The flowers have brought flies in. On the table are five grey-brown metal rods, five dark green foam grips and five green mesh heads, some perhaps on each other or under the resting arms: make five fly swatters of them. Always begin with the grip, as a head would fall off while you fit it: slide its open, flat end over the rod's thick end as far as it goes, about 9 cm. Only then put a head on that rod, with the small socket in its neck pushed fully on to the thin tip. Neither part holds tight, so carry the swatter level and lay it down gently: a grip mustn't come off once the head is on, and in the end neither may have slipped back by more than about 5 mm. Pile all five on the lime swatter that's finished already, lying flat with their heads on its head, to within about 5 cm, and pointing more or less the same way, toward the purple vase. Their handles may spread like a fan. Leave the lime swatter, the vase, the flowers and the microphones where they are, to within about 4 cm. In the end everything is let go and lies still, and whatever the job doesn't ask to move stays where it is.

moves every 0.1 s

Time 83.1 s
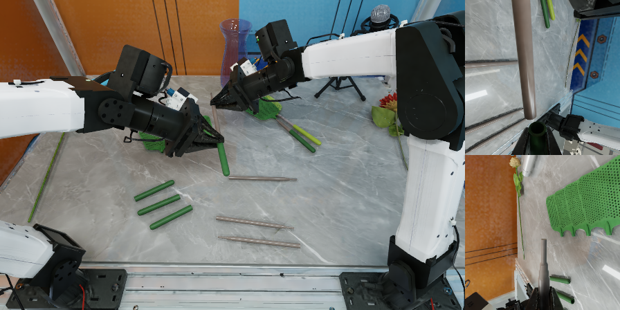C547 R488597385415551510552585505009 L494595349581556516556417506012

R500498503 L499506492495503502500
R500499503 L499506495496503502500
R499499503 L500506497496504502500
R499499502 L501504495496504501500
L502501492497505500500
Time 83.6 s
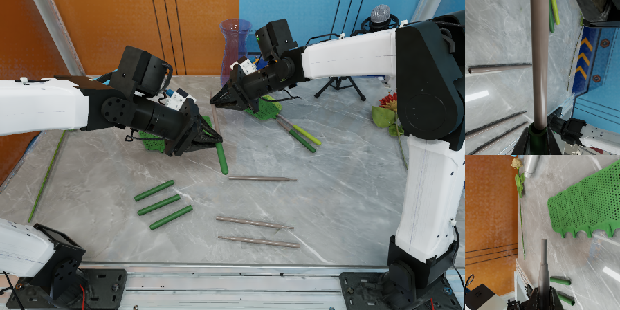C547 R488597385414551510551586506009 L493597351580558517557418508012

L503499489497505500500
L504499488497506500500
L504499488497506500500
L504499488497506500500
L503500489496505500500
L502502490496503501500
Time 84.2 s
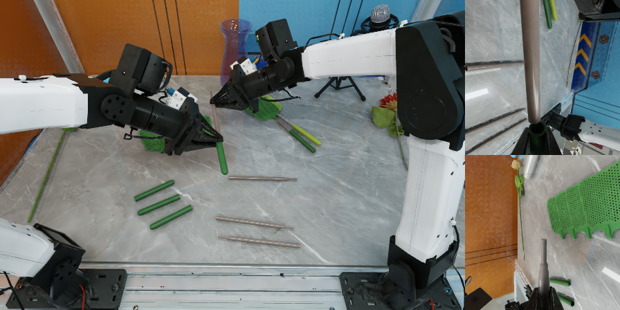C547 R488597386415551511552585506009 L493596350581557514557418507012

L501503493497502501500
L501502496
hold
hold
hold
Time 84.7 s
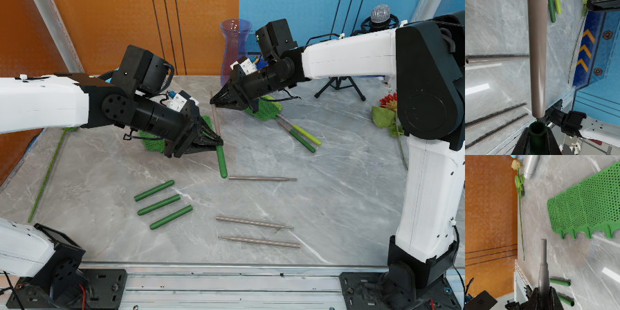C547 R488597386415551511552585506009 L493597348581558512557419508012

hold
L500502501509506501500
L500505500517512503500
L499505503523516504500
L498505506526518504500
L498504506520513503500
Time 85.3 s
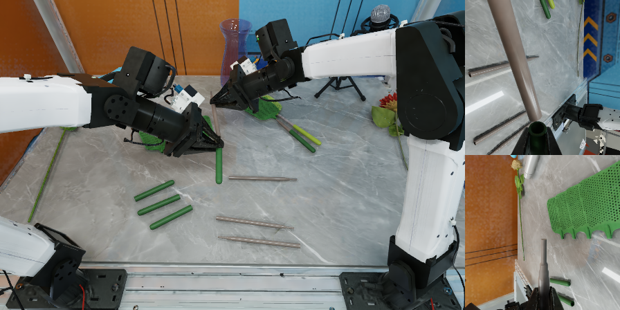C547 R488597386415551511552585506009 L493598348580559511560421487012

L498502507513508501500
L498499508508504500500
L498499509505502499500
L498498509503501499500
L498497509
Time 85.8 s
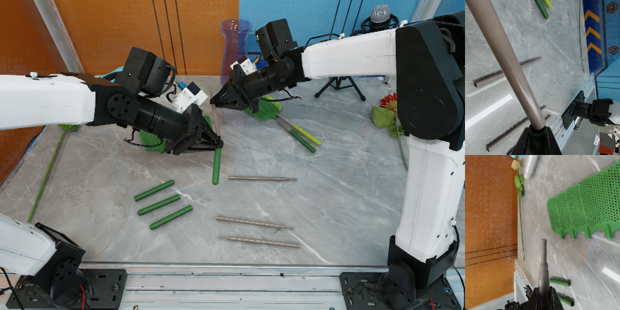C547 R488597386415551511552585506009 L493599350580559510559423475012

L498497509
L498498508
L498499506
L498500504
L498500503
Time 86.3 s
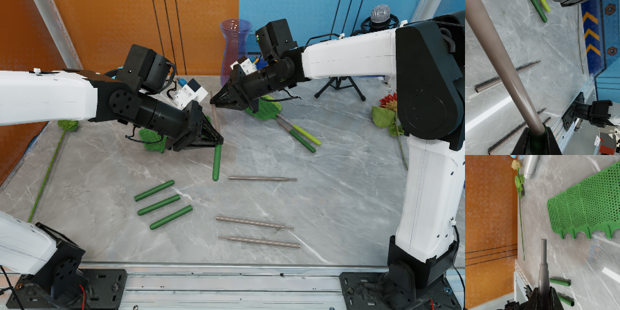C547 R488597386415551511552585506009 L493598352581558510559423474012

L498500503
L498500503
L498500502
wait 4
L501498501
L502496500
L502495500
L503493499
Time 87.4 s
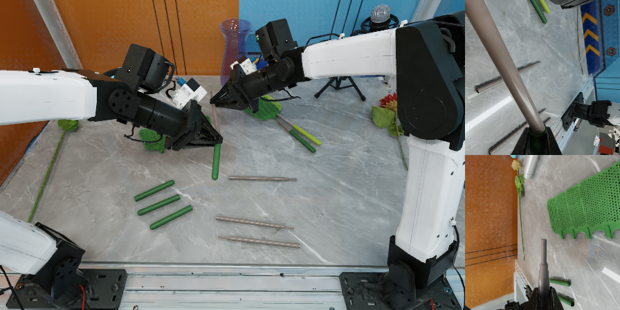C547 R488597386415551511552585506009 L493598352581558510558423474012

L504492499
L504492499
L503493499499498500500
L503494499498497500500
L503494500494494499500
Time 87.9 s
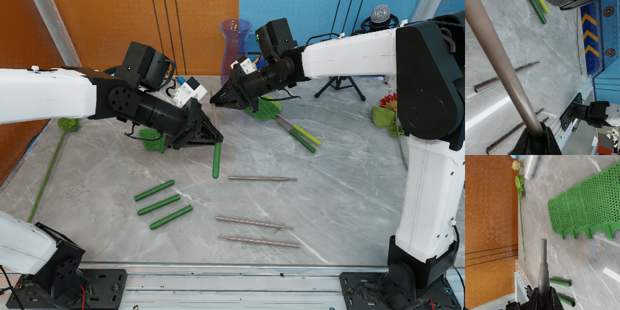C547 R488597386414551511551586506009 L493597352581558510559423476012

L503494501490491498500
L502495502486488498500
L501497504484487497500
L500498504486489498500
L500499505489491498500
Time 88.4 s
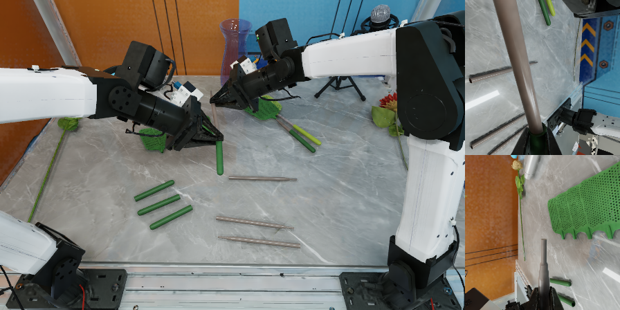C547 R488597386414551511551586506009 L493597352581558510559419494012

L500499504493494499500
L500499503495495499500
L500498503497497500500
L500499502498497500500
L500499502
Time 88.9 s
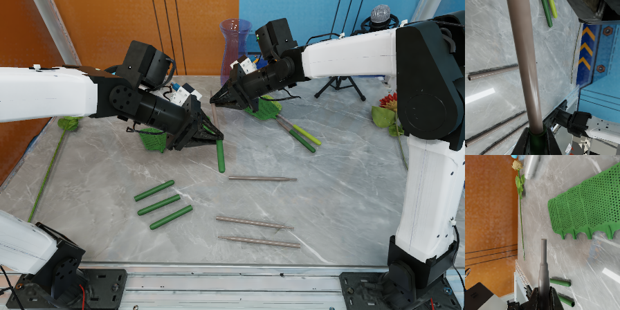C547 R488597386414551511551586507009 L493597353581558511558419500012

L500499502
L500499502
hold
hold
hold
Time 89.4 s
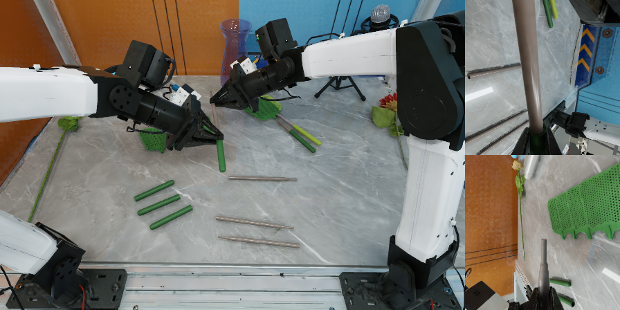C547 R488597386414551511551586507009 L493597353581558511558419502012

hold
hold
hold
hold
hold
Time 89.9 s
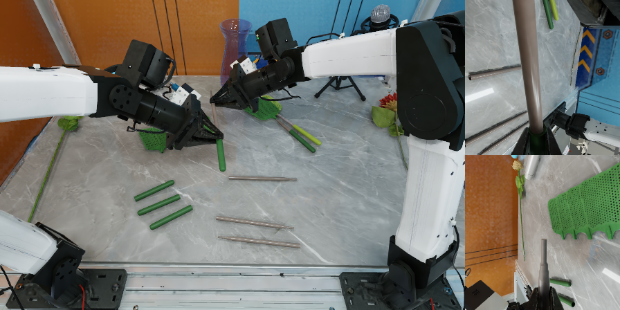C547 R488596386414551511551586507009 L493597353581558511558419502012

hold
hold
L499500502504500500509
L498500504507499501500
L498500507506499501500
L498500507505500500500
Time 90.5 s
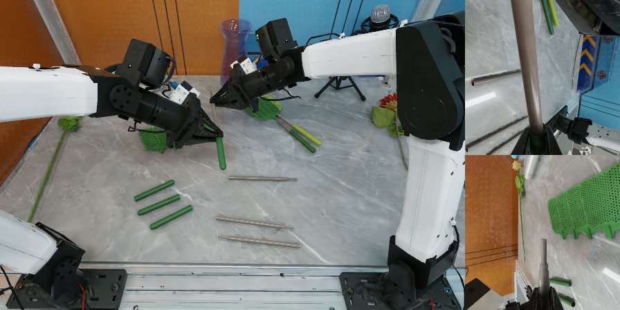C547 R488596386414551511551586506009 L493597355580559514559419501012

L498500509502501500500
L497500513500501499500
L496499518
L495498520499501499500
R500501497 L495498522
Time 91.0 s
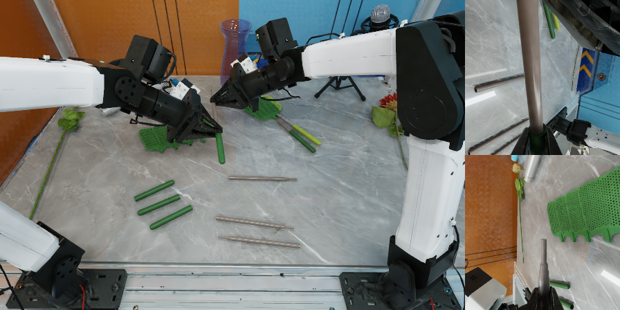C547 R488596387415551513552585507009 L492597359579559513560420503012

R500501496 L495498523500501499500
R500501496 L495498524
R500501496 L495498524501500498500
R500501497 L494498524
R500501498 L494498524
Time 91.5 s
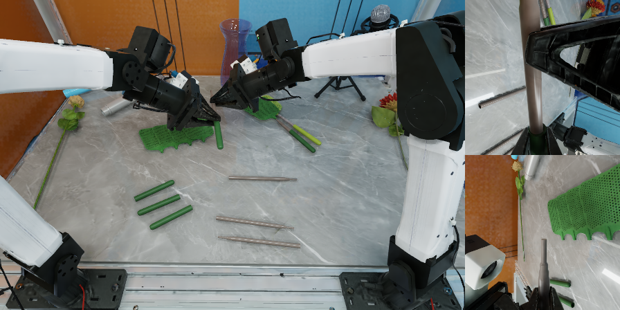C547 R488597386414551512551586507009 L491597369580559513559419505012

L494499524
L494499524501501499500
L495499520
L496499517
L496499511500501499500
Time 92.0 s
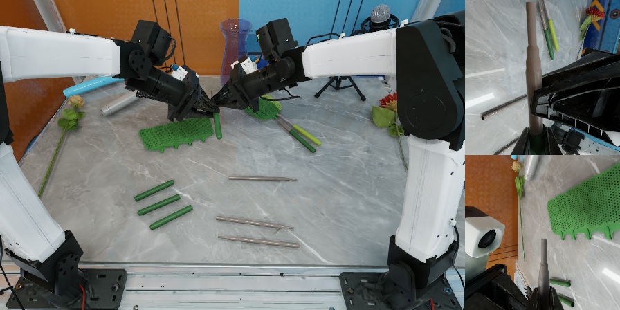C547 R488597386415551512552585506009 L491597375580559511559419506012

L496498510500499499500
R499500498 L495498510
R499500498 L495498510502498498500
L495498510502498498500
L496498510502498498500
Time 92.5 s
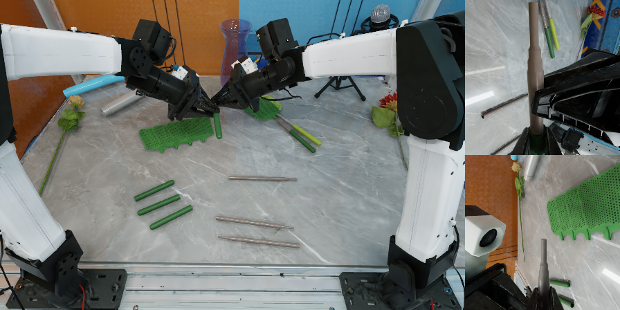C547 R489597386415551512552585506009 L491597375580559510559420507012

L496498510502498498500
L496498509502498499500
L496498509503498499500
R500501498 L497498508503498500500
R500502498 L497499507503498500500
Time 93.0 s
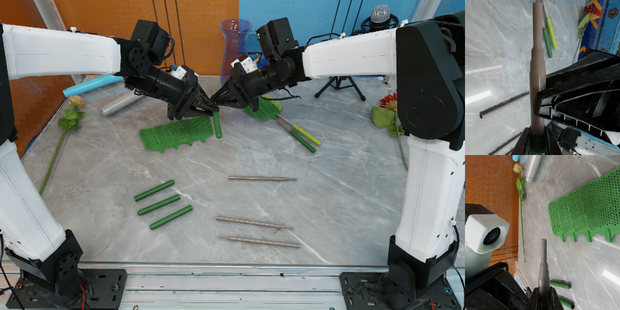C547 R488596387414550513551586507009 L490597376581558509557418507012

R500502497 L498499507502498501500
R500503497 L498499506502498501500
R500502497 L498500505
R500502497 L498500505
R500502497 L498500505
R500502497 L498500505
R500502497 L498500505
R500502497 L498500505
R500502496 L498500504
R500502496 L498500504
R500502496 L498500504
R500502496 L498499504
R500502496 L498499504502499501518
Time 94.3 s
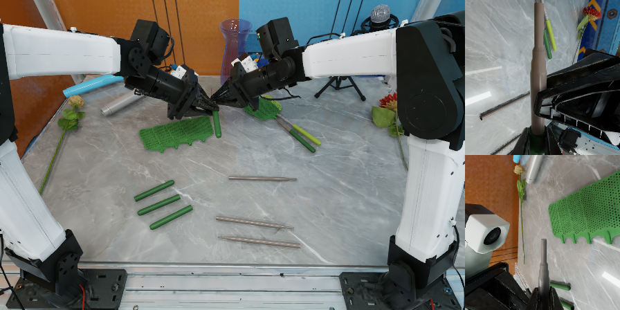C547 R488596387414550513551586508009 L490596376581557510557418507012

R500502496 L498500504502499501518
L502500497500501500510
R498498498 L509498493500503499500
R497494501 L511498487498505498500
R500489513506503503492 L510505478493506499500
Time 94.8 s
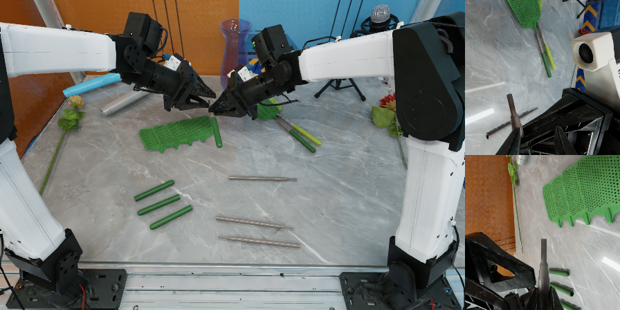C547 R487600381415553505553585503009 L487595384579557521558419503029

R502489517507504503492 L503505476491506499500
R502489517507504502492 L496501476491505499500
R502489517507504502492 L487495475491505499500
R502490516506504502492 L480489473491505499500
R502491515506504502492 L477484473492505499500
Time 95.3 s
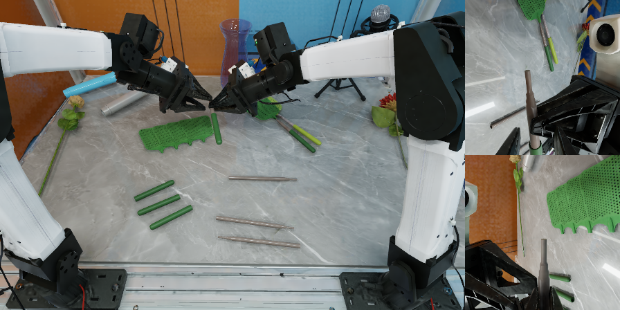C547 R488598384414550509551586506009 L484594381579559517558419506029

R501495507502502500492 L478479478495504499500
R500498496499500500492 L487487485503509503500
R502500490498498501492 L494498490509514508500
R505501484497496502492 L500510494516522514500
R508502477497494503492 L501521500521526519500
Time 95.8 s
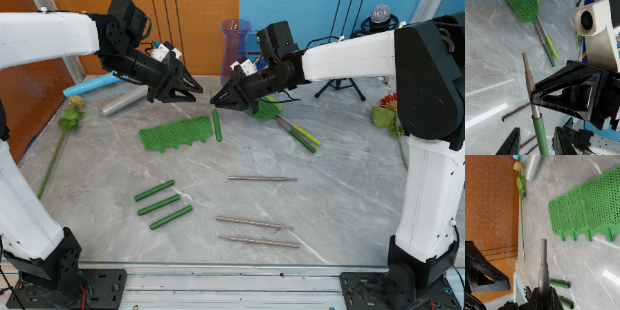C547 R488597386414549512550586508009 L480589381578560517562422492029

R511500472496492504492 L500530502522529523500
R511496470498490506492 L499534500522531525500
R510493470499489507492 L497532500522533525500
R510494469499489507492 L495530499522535525500
R510494468498489506492 L494531498521536524500
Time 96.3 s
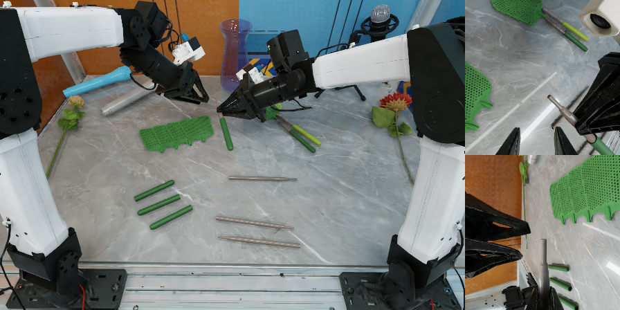C547 R492598380411546505546588508009 L482597387566574513567449447029

R510495468498489506492 L493531497519538524500
R510495468498489507492 L493531495517539524500
R511497467497488507492 L493530495516540524500
R511497467497488507492 L492530492514541524500
R511496467497488507492 L491530491512542524500
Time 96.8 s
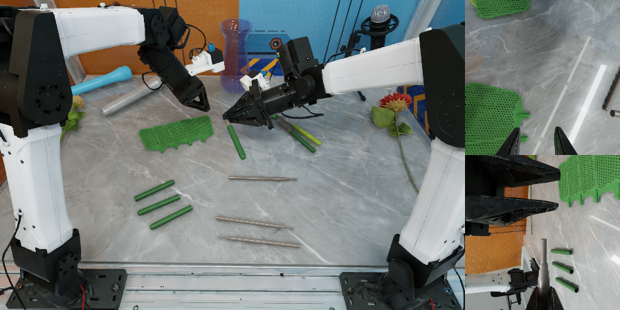C547 R496598372408540497539591512009 L482606391549587510539488409029

R512496465496489506492 L490530491510543523500
R512497464495489506492 L489529490509544523500
R512498464495489506492 L489528488507544523500
R512499464494489506492 L488527487505545523500
R513499464494489506492 L488526486503545522500
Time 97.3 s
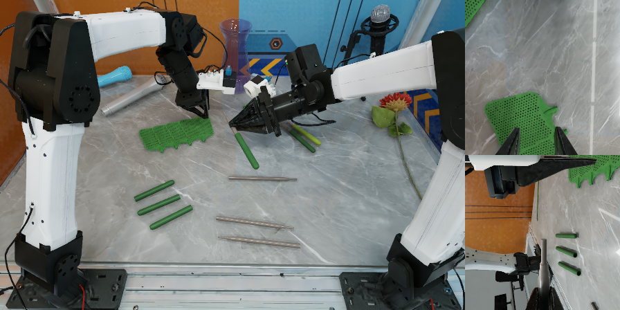C547 R500597365407534489533593514009 L482613394532595508490512401029

R513498464493489506492 L487526486501546522500
R514498464493489506492 L485526484499546522500
R514498463493489506492 L485525483498547522500
R513498463493489506492 L485524481496544521500
R513498464492490506492 L485522481494542520500
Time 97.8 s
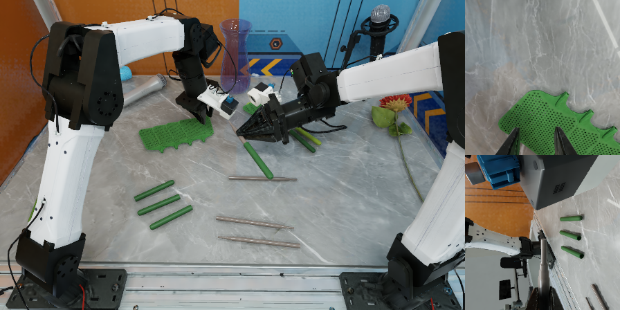C547 R503598358407530480527595516009 L481620396514599506439513422029

R511497468492491506492 L485519481493535517500
R510497470492492505492 L485516481492529515500
R507496475493494504492 L486512479491519511500
R505496479493496504492 L488510480491512509500
R504496483493497503492 L489509480490507507500
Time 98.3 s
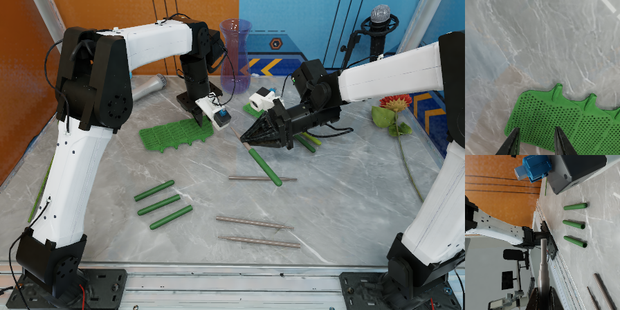C547 R505598354407528475524596516009 L479622396505600506420507441029

R504496484493497503492 L490508480490504506500
R504495485493497503492 L491508480490503505500
R503495485493497503492 L491509480490502505500
R503496487494498502492 L492509481491501505500
R502497491496499502492 L493507484492501504500
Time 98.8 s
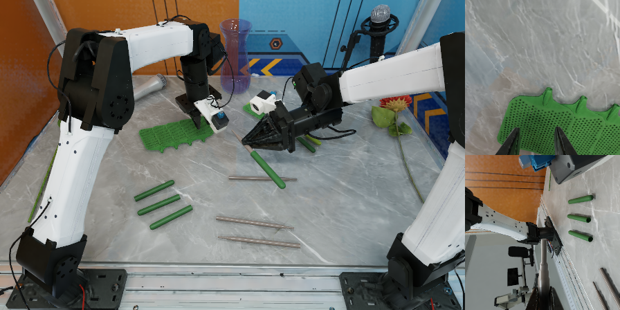C547 R506597351407524472522597512009 L478623394502600501418502443029

R501498494497499501492 L495504488494500503500
R500499498 L496502492496500502500
L498500496
hold
R500501502
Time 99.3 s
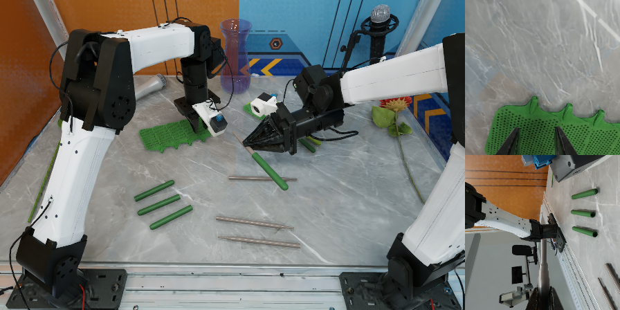C547 R506597349407523471521597510009 L477624391499600496418497443029

R499501502 L501499502
R499501502 L501499502
R499501502 L501499502
R499501502 L501499502
R499501502 L501499502
R499501502
R499500502
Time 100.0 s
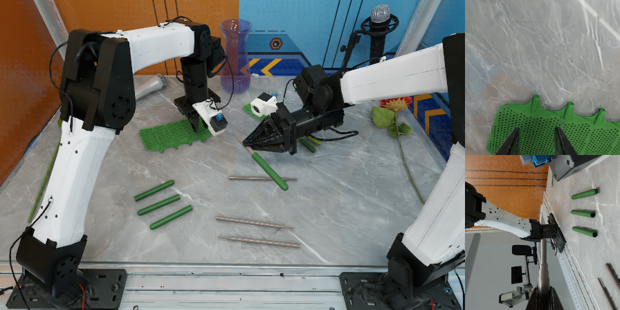C547 R506597349407523471521597511009 L477624391500600497418498443029

R500500502
hold
hold
R500503500
R500503500
R500503500 L502508499
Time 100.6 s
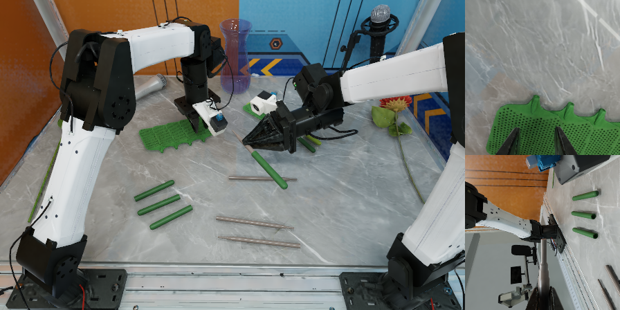C547 R506596350407523471520597511009 L477624391499600497418498443029

R500502500 L505516497501501500500
L505526496
L505533495
L504525500
L502518503
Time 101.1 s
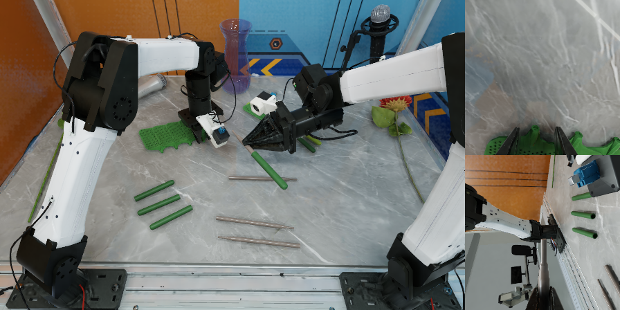C547 R506596350407523471520597511009 L478632389499600496417497445029

L501511503
L500508501
L499505500
L498505499
L498504498
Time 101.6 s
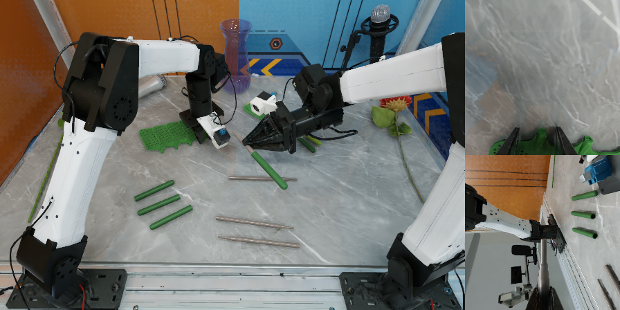C547 R506596350407523471520597511009 L479634391500600498417499445029

L498504498
L498504498
L498503498
L499502499
L499502499
L499502499
L499502499
L499502499
L499502499
L499502499
L499502499
L499502499
L499502499
L498503500500500500495
L498505501500500500495
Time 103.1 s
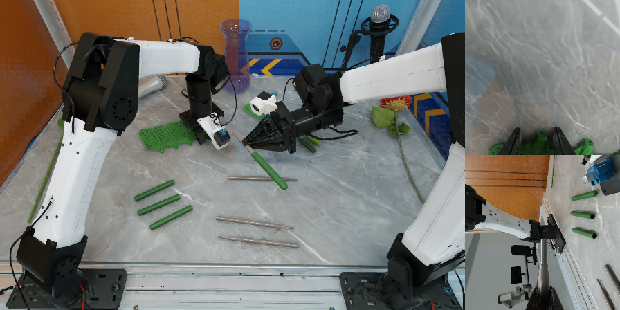C547 R506597350407523471521597511009 L479634391500600498417499444026

L498505501499501500492
L498505499499501501492
L498504499499501501492
L498504499499501501492
L498504499499501500492
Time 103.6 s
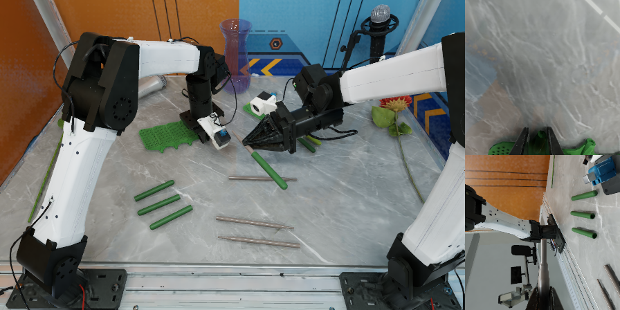C547 R506597350407523471521597511009 L479634391500600499417500444014

L498504499498501500494
L498504499498500500495
L498504499498500500495
L499504499498500500495
L499504499498500500495
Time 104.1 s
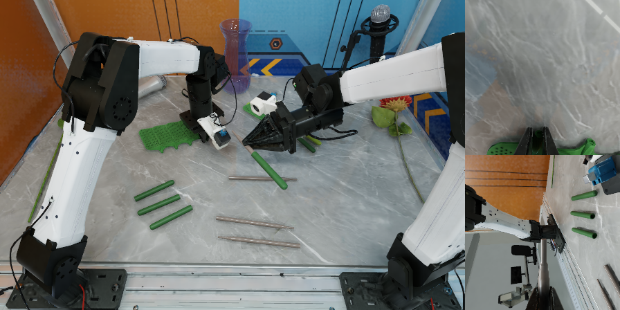C547 R506597350407523471521597511009 L479634391500600499417500444009

L499504499498500500506
L499504499
L499504499
L499504499
L499504499
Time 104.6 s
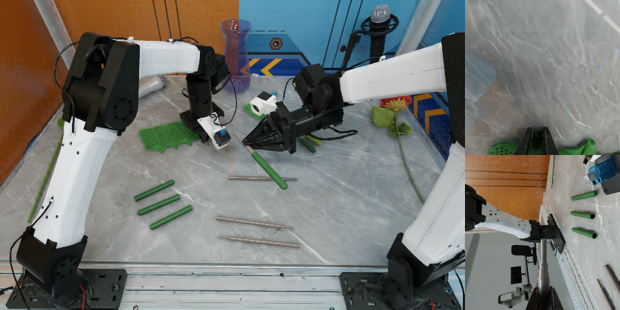C547 R506597350407523471521597511009 L479634391500600499417499445009

L499504499
L499504499
L499504499
L499504499
L499504499
L499504499
L499504499
L499504499
L499504499
L499503499499500500514
L499501499499500500507
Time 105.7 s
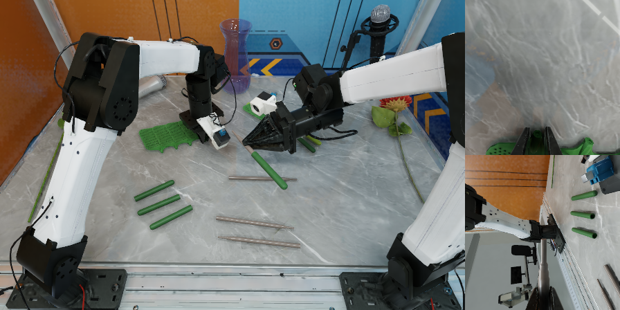C547 R506597350407523471521597511009 L478634390500600497417498445016

L504501503
L512502508
L515502510
L518502513
L515502510503500499500
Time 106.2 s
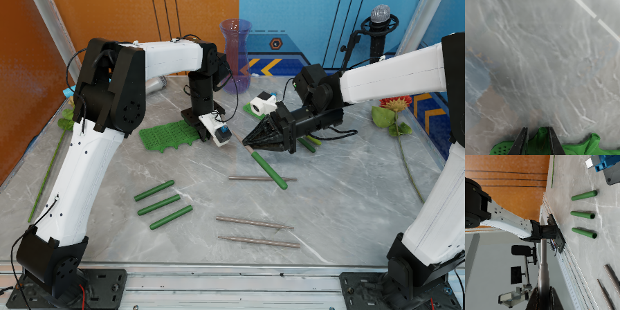C547 R506597350407523471521597511009 L480634393499600495417496444016

L513502507503500499500
L509502504503500499500
L507502504503501499500
L507502504504501499500
L508502504504501499500
L508502504504500499500
L508502504504500499500
L507502504504501499500
L507502504504501499500
L508502504504501499500
L508502504504501499500
L507502504504500499500
L508502504504501499500
L508502504504501499500
L508502504504501499500
L507502504504501499500
L509501505504501499500
L510500505504501499500
L511500505504501499500
L513500506504501499500
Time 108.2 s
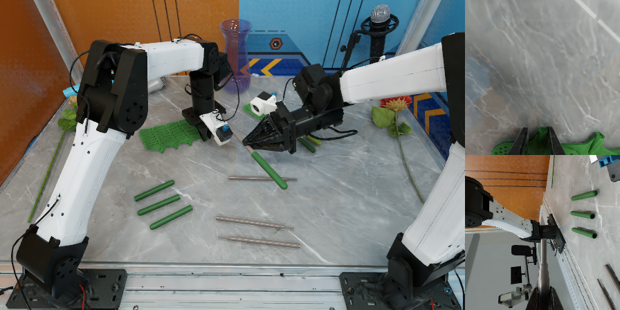C547 R506597350407523471521597511009 L480634393498600495417496444016

L513500506504501499500
L513500506504501498500
L512501503504500498500
L512501501504500498500
L511501501504500498500
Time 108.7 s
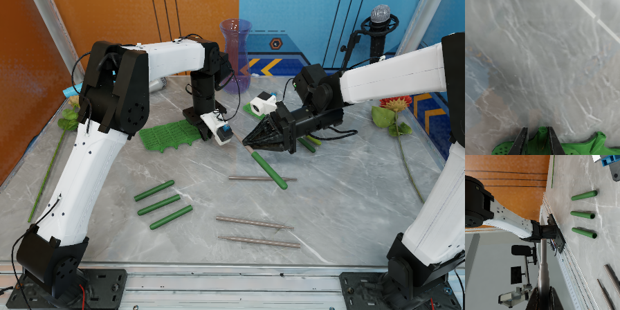C547 R506597350407523471521597511009 L480634393498600495417495444016

L511501501504501498500
L511501501503501498500
L511501501503501498500
L511501501503501498500
L511501501503501498500
L511501501503501498500
L512501501503501498500
L511501501503501498500
L511501501503501498500
L511501501503501498500
L511501501503501498500
L511501501503501498500
L512499503503501498500
L512497504503501498500
L512497504503501498500
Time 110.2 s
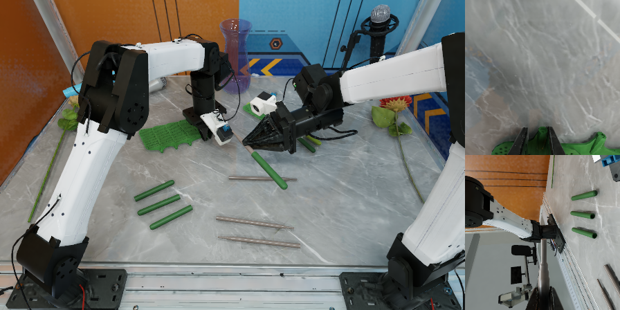C547 R506597350407523471521597511009 L480634393498600495417495444016

L512497504503501498500
L512497504504501498500
L512497504504501498500
L512498502504501498500
L512497500504501498500
L512497501504501498500
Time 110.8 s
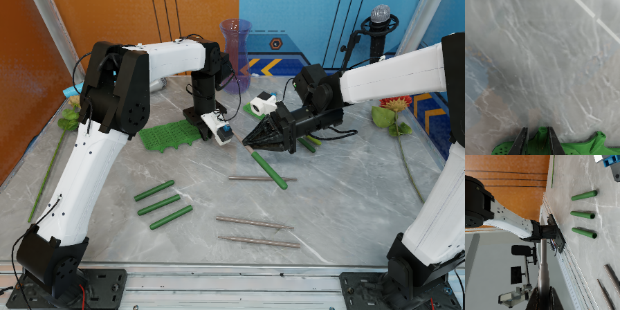C547 R506597350407523471521597511009 L480634393497600495417495444016

L512497501504501497500
L512498501503501497500
L512498501503501497500
L512497501503501497500
L512497501503501497500
L512498501503501497500
L512498501503501497500
L512497501503501497500
L512497501503501497500
L512497501503501497500
L512497501503501497500
L512497501503501497500
L512499501503501497495
L512501501503501497495
L511501500503501497494
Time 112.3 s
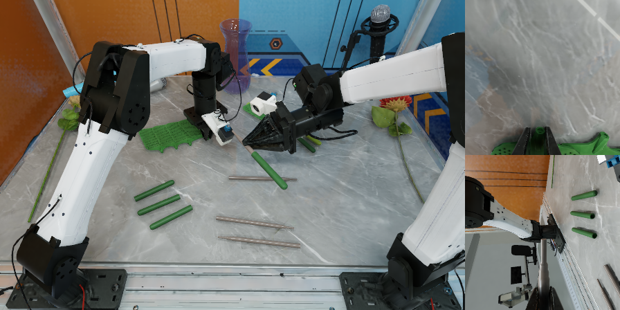C547 R506597350407523471521597511009 L481634394497600496417496444010

L510501499502501497495
L509501499502501498495
L508501498501501498495
L508501498501501498495
L508501498501501498495
L508501498501501498506
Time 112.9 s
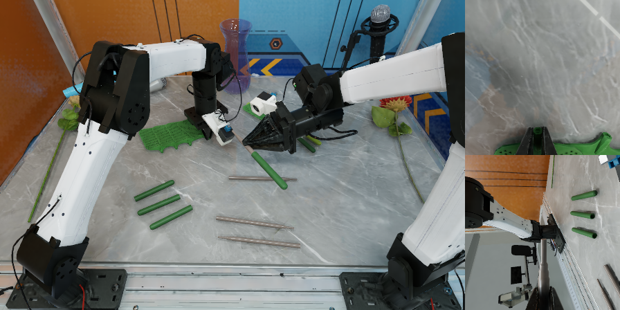C547 R506597350407523471521597511009 L481634394498600497417496444007

L508501498
L508500498
L508501498
L508501498
L508501498
L508501498
L509488499
L510475500502501497500
L519460504505499486500
L526446508509497476500
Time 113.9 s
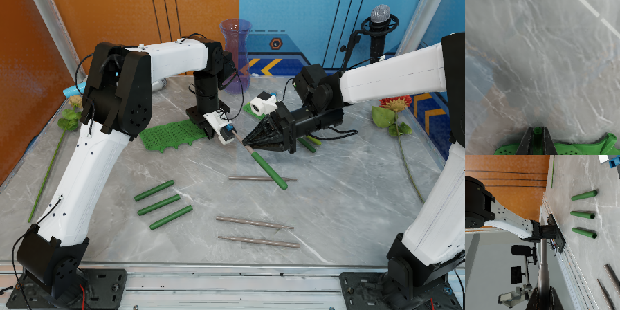C547 R506597350407523471521597511009 L483633394501600496417499444007

L530442510514496466500
L534437512518495458500
L533434512522497454500
L535432515525499451500
L532429508528502451500
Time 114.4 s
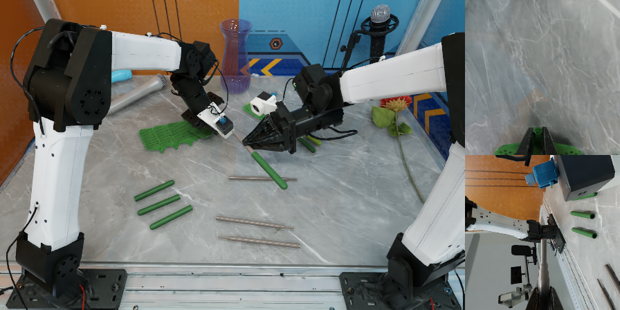C547 R506597350407523471521597511009 L489626390540591507428536441007

L529424501529505450500
L523419488531509451500
L518415478532512451500
L513417467533514455500
L509417461534516458500
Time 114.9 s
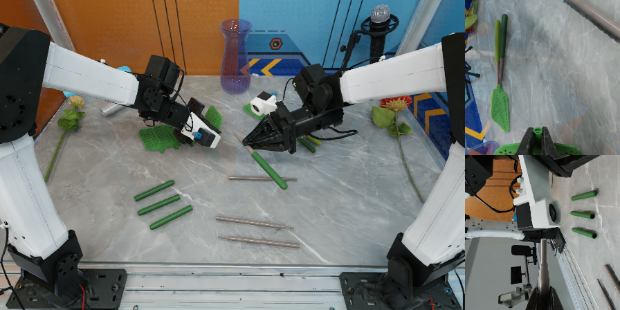C547 R506597350407523471521597511009 L490617379575563518450573454007

L514425465531514466500
L519434470527512473500
L521444479522508481500
L521453482517505487500
L517458485513503490500
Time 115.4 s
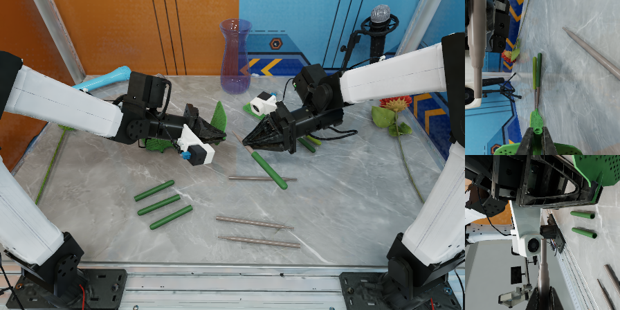C547 R506597350407523471521597511009 L495607366591539517466590473007

L514462487511501492500
L508466493510500493500
L504468498509499494500
L501469502509498494500
L501470502509498495500
